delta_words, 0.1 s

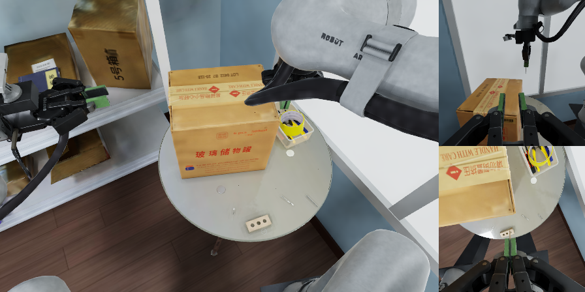R 152 475 428, -2 100 1, 100 2 1, 4. L -231 418 389, 95 0 31, 31 0 -95, 25. Camera 838, 1 84 55, 100 -1 0

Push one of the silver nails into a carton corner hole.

R left 3 down 8 away 18 ccw 7 tipright 1 close 4 L open 1
